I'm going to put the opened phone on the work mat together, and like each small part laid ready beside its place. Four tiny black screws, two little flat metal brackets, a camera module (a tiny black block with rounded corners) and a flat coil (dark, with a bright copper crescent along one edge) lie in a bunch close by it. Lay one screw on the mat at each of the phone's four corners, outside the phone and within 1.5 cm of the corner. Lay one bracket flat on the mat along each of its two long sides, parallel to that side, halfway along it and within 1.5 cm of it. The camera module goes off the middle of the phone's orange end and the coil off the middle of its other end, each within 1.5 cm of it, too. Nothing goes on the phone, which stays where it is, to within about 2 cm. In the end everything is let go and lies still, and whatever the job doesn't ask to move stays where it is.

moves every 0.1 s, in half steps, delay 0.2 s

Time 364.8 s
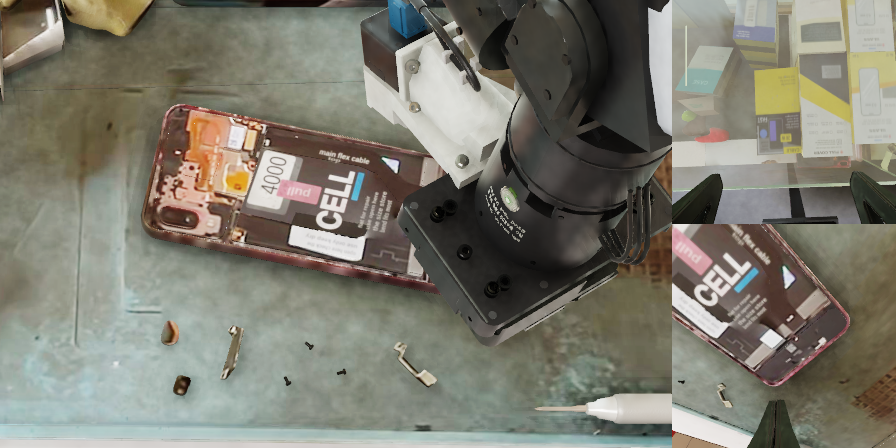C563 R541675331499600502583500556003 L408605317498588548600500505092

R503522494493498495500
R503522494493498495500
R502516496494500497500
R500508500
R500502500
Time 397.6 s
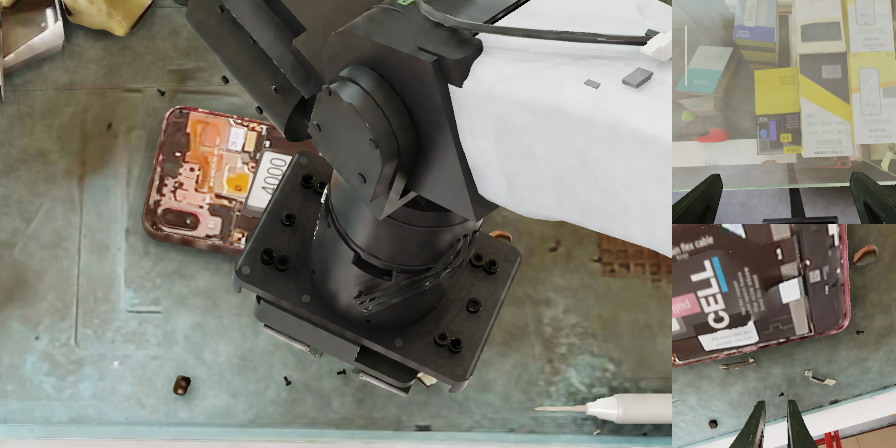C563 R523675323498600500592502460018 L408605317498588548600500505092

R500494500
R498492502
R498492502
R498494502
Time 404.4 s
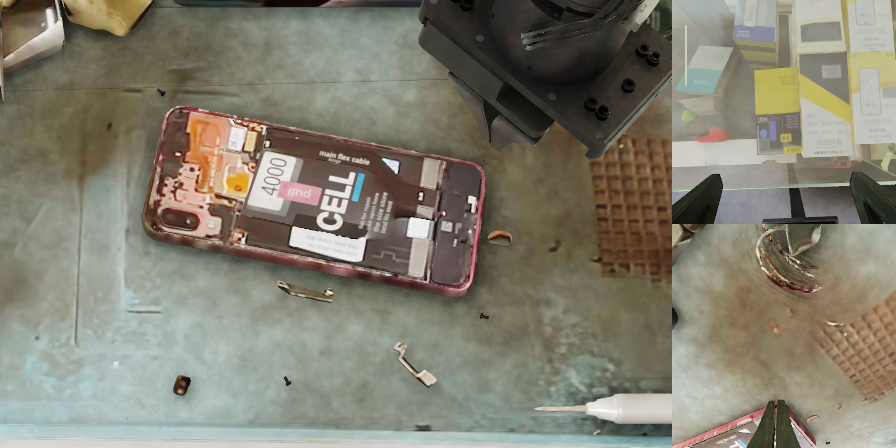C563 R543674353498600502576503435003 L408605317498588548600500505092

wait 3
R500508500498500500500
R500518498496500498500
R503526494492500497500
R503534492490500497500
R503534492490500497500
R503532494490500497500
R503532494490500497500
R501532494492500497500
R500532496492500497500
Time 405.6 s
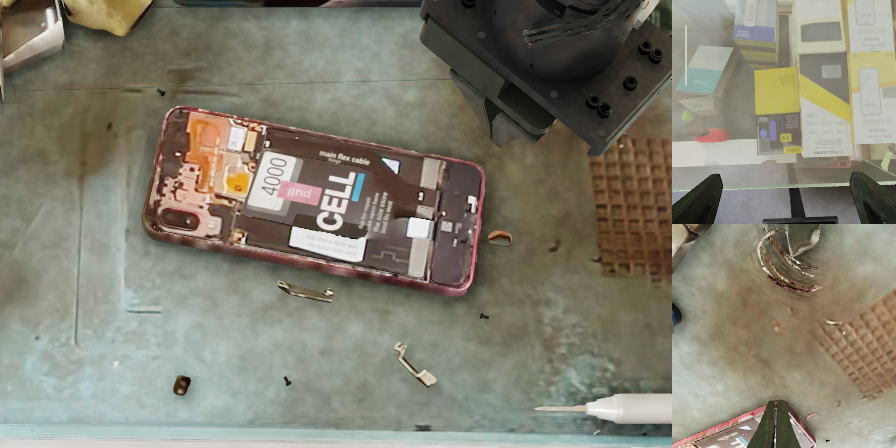C563 R543673353498600502576503435003 L408605317498588548600500505092

R501532494492500497500
R500528496494500497500
R500516500
R500506500
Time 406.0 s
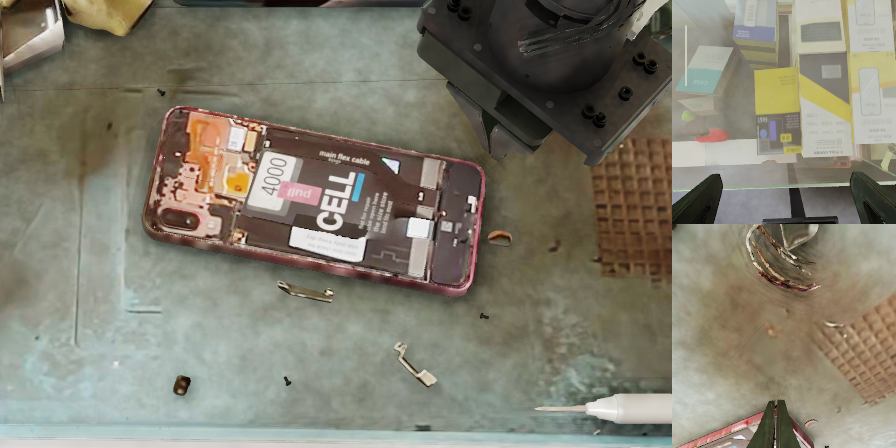C563 R543677352499600498576500435003 L408605317498588548600500505092

hold
hold
hold
R500502500500500500514
R500502500500500500506
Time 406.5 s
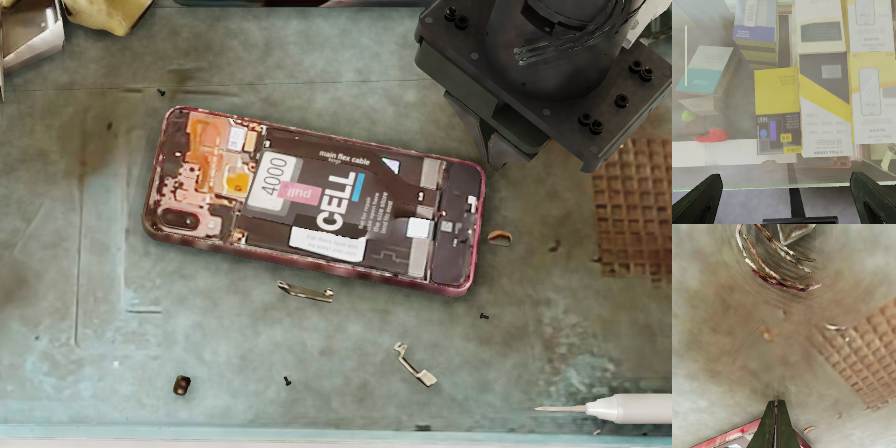C563 R543677352499600498576499435003 L408605317498588548600500505092

R496430514519500506500
R491360525539500515500
R486366512539500515500
R484398496529502512500
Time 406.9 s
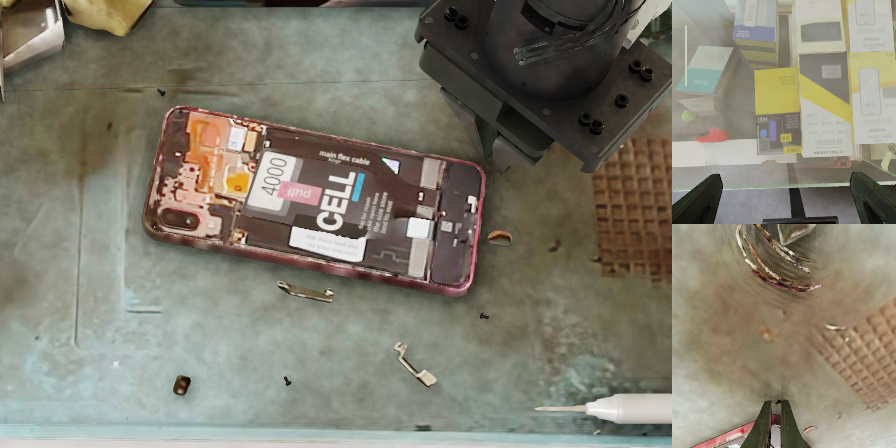C563 R543670354497600505576506435008 L408605317498588548600500505092

R473458442511508509500
R458498396501512508500
R443498370499514510530
R439486372502518514530
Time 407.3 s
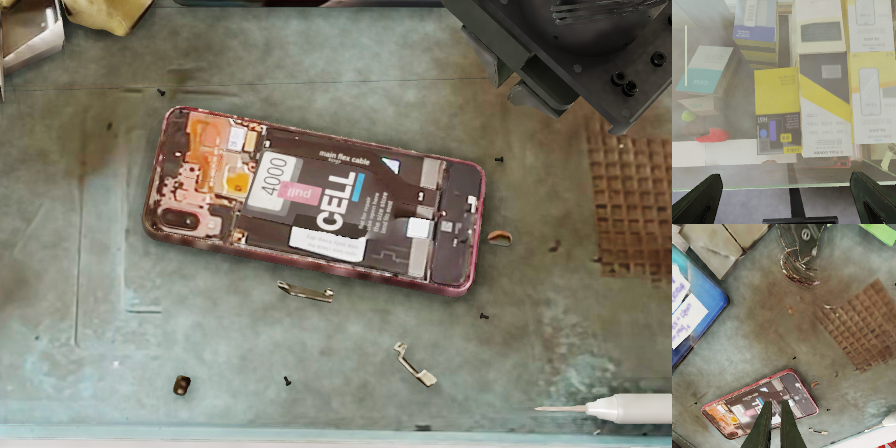C563 R539664347494599512575512435008 L408605317498588548600500505092

R453490402503520512514
R471502426497520508500
R492540453486516496500
R504574464477512487500
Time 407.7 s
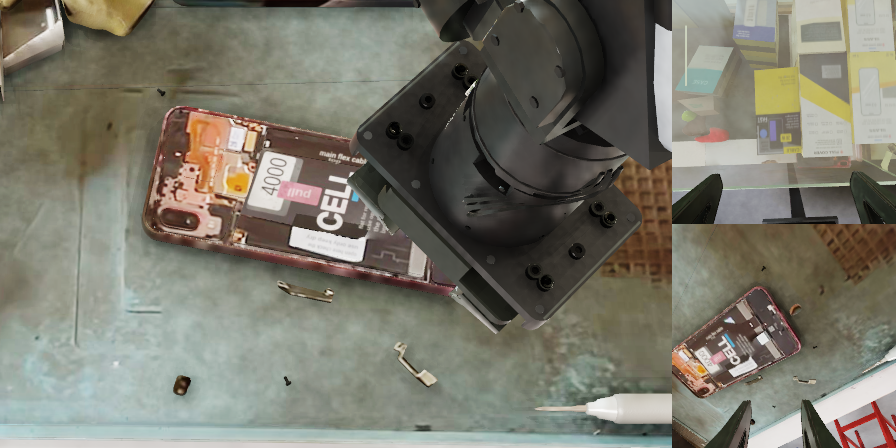C563 R531666328492599510570513430037 L408605317498588548600500505092

R507564477481506488500
R506542481487504492500
R501506490
R499498494
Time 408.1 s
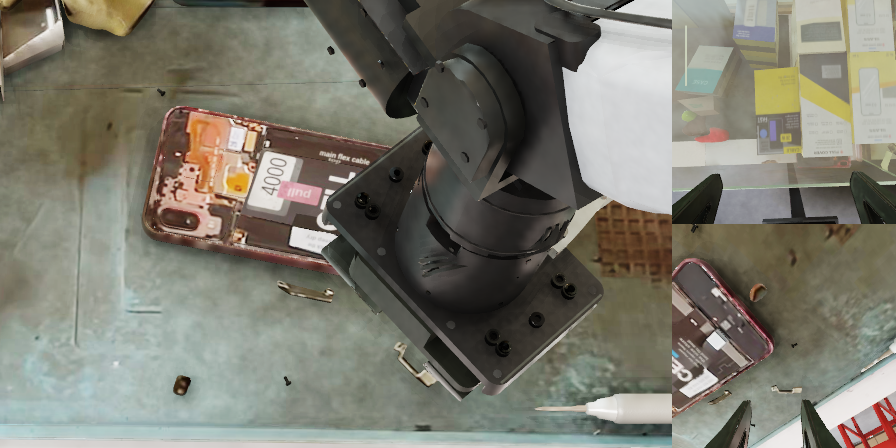C563 R532674325498600501568502427037 L408605317498588548600500505092

R498498496
R499498494
R498498496
R498496496
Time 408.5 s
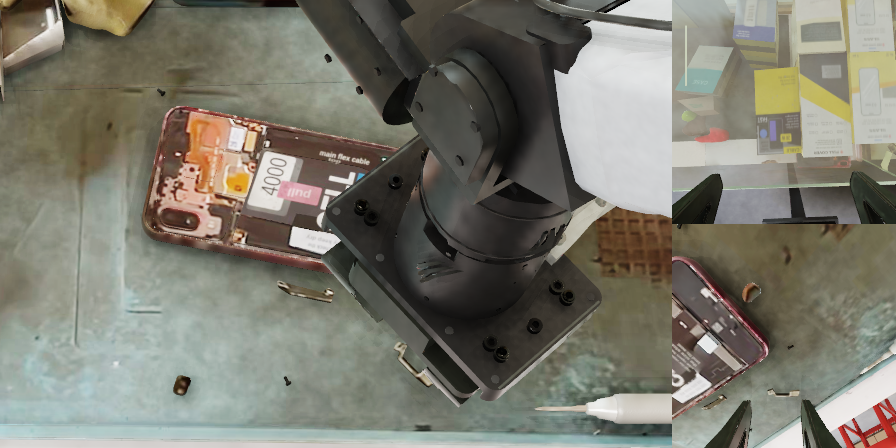C563 R532675325498600501568502426037 L408605317498588548600500505092

R498494498
R498494498
R498494500
R498494502
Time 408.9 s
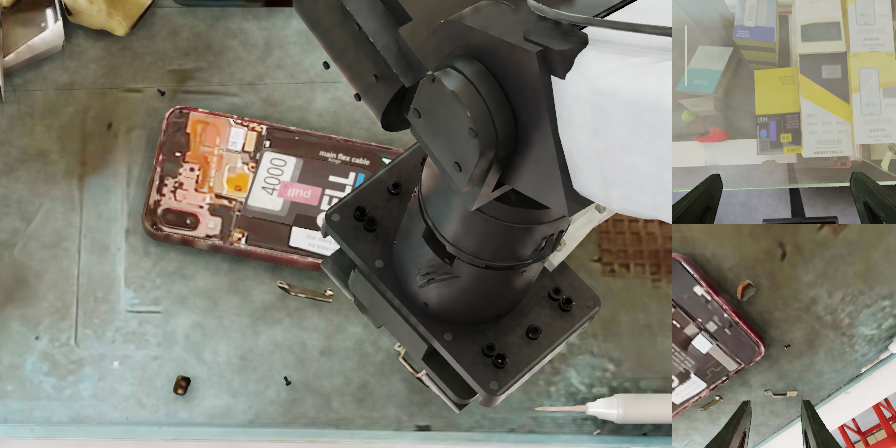C563 R532675325498600501568502426037 L408605317498588548600500505092

R498494502
R498494502
hold
hold
hold
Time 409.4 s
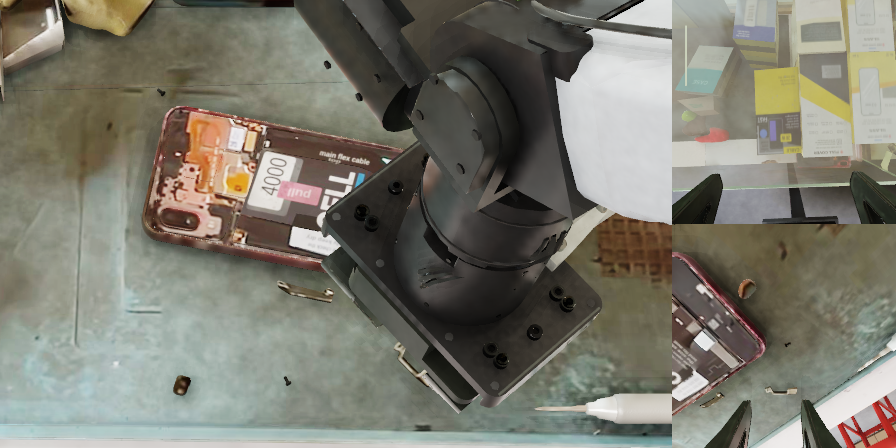C563 R532674325498600501568503426037 L408605317498588548600500505092

hold
R500508498498500500500
R502516496494500497500
R503524492493500495500
R505532491491500493500
R507538489487500492500
R510544487485500490500
R507538489487500492500
R505528491491500495500
R505522493493500495500
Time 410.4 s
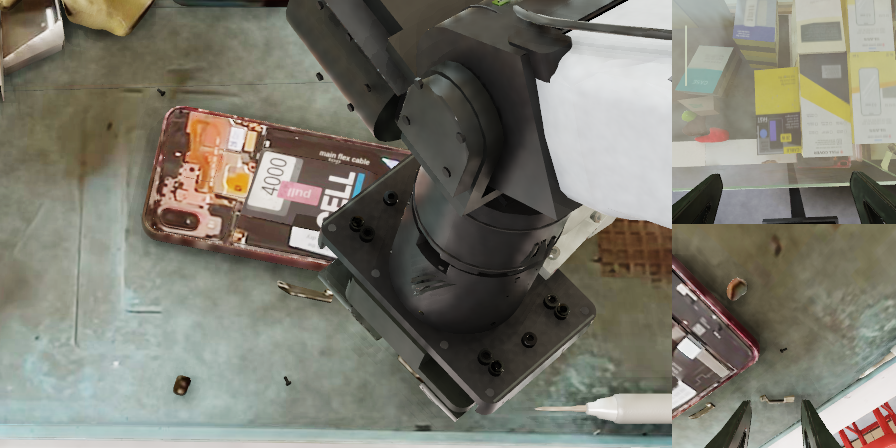C563 R532677324500600498568499426037 L408605317498588548600500505092

R505520495493500495500
R505520495493500495500
R505520495493500495500
R502518496494500497500
R502516496
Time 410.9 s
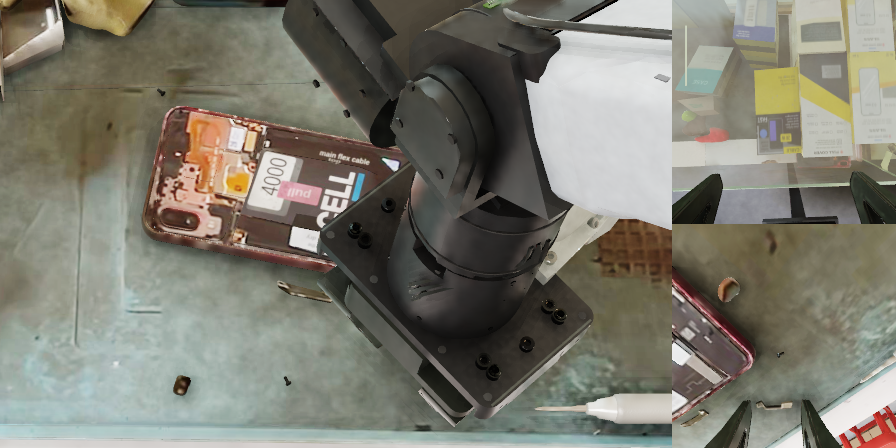C563 R532678324500600498568498426037 L408605317498588548600500505092

R503518494494500497500
R503516494494500497495
R503516494494500497495
R505516495495500495494
R505516493495500495494
R505516493495500495494
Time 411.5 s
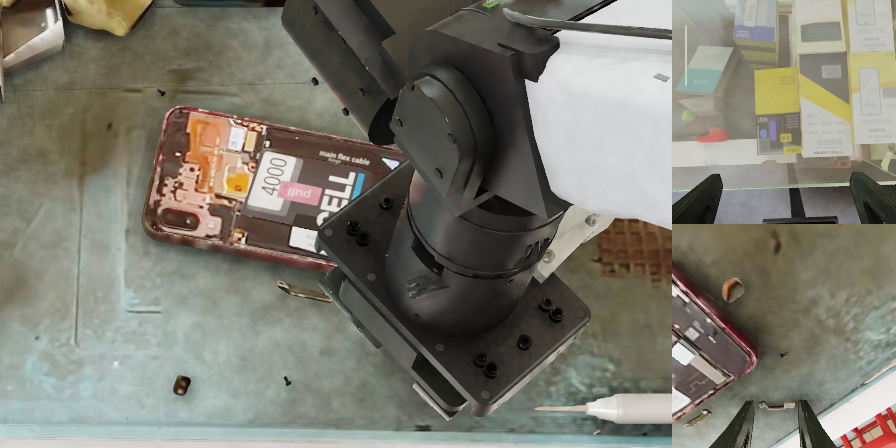C563 R532678324500600498568499426032 L408605317498588548600500505092

R507516491495500495494
R507516491493500495494
R509516489493500495494
R509516489493500495494
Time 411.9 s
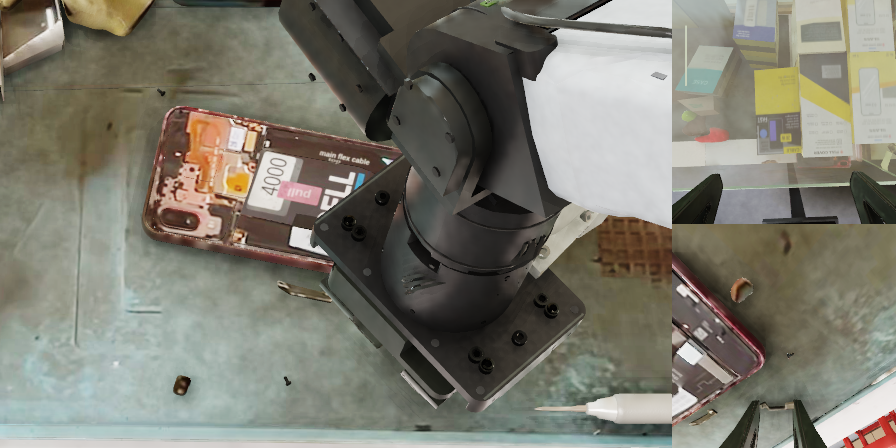C563 R531678325499600499568500426024 L408605317498588548600500505092

R509516489493500495495
R509516489493500495495
R500452504513500508507
R490386519534500522500
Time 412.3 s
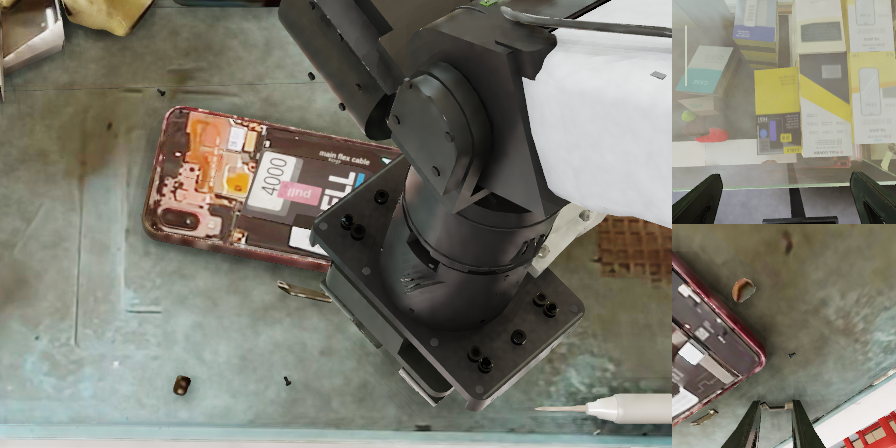C563 R531678325499600499568500426024 L408605317498588548600500505092

R489388527534494522500
R488412533526488515500
R485464557510468499500
R475480588507450491500
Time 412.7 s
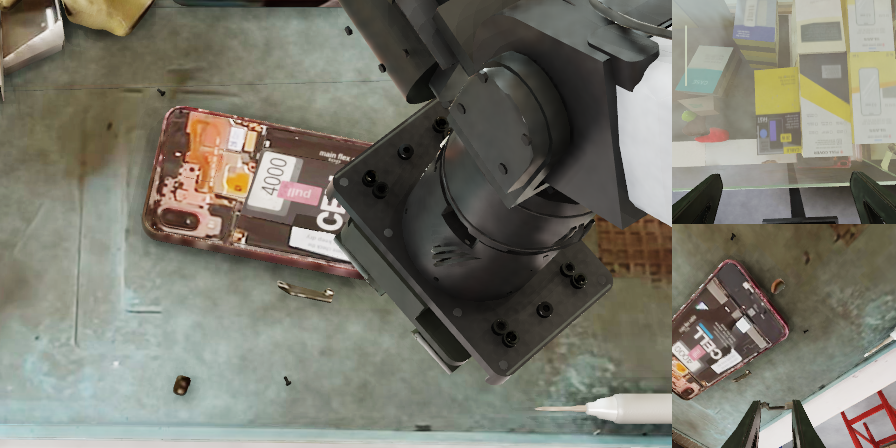C563 R529666328490599511570515430024 L408605317498588548600500505092

R467482621507436491500
R471484627509430489500
R468482635511426491500
R466480635511422491500
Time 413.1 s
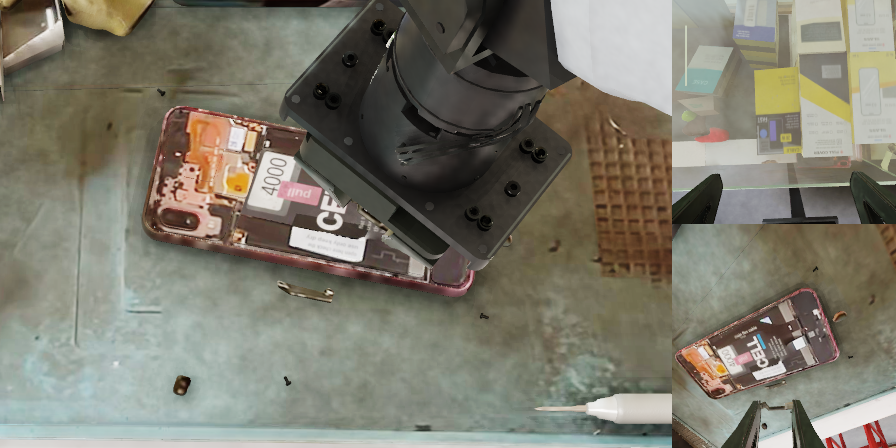C563 R524666342492599509585511448024 L408605317498588548600500505092

R474480612513434493500
R484480585512448497500
R501496542504468497500
R510514519498482496500
